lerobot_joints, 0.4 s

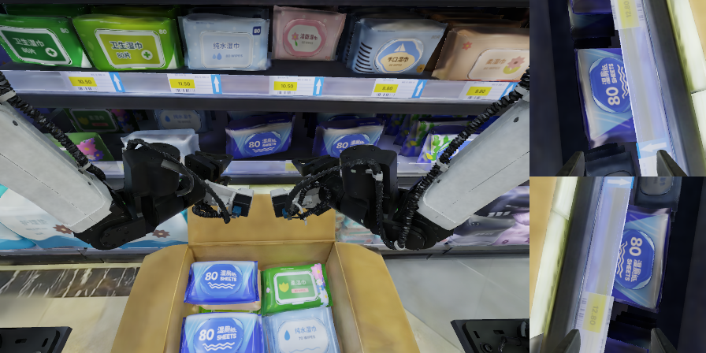R joints 54 110 33 57 21 -83, 310 -80 69, 81 50 -31, 27 16 95, 50. L joints -52 112 34 62 -16 87, 319 76 75, 80 -54 -27, -21 17 -96, 51. Camera -73 2 431, 72 -2 -70, -2 -100 1
{"right_j1.pos": 53.6, "right_j2.pos": 109.7, "right_j3.pos": 32.9, "right_j4.pos": 57.5, "right_j5.pos": 20.5, "right_j6.pos": -82.9, "right_grip.pos": 53, "left_j1.pos": -51.6, "left_j2.pos": 111.6, "left_j3.pos": 33.6, "left_j4.pos": 61.7, "left_j5.pos": -16.5, "left_j6.pos": 86.7, "left_grip.pos": 54}

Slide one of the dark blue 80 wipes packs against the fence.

{"right_j1.pos": 50.1, "right_j2.pos": 108.2, "right_j3.pos": 32.9, "right_j4.pos": 60.7, "right_j5.pos": 26.5, "right_j6.pos": -83.8, "right_grip.pos": 53, "left_j1.pos": -50.7, "left_j2.pos": 110.7, "left_j3.pos": 33.8, "left_j4.pos": 65.3, "left_j5.pos": -24.1, "left_j6.pos": 85.5, "left_grip.pos": 53}
